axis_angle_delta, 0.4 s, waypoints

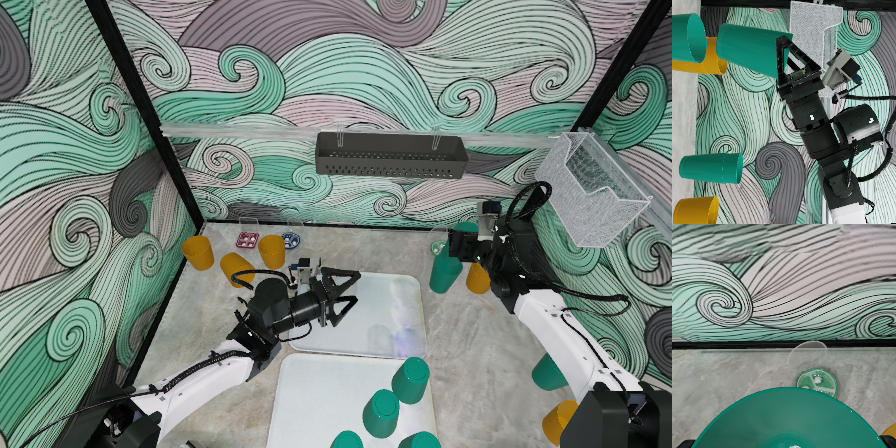R 498 -270 262, 91 8 -42, 6 -100 -7, 80. L 321 14 271, 46 -89 -2, 2 -1 100, 92. Camera -46 39 852, 69 3 -72, 5 -100 1

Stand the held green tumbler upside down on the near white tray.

right position: -4.4 3.7 0.0; rotation: 0.99 0.15 0.07 30.1; gripper: 3.9
left gripper: 9.3
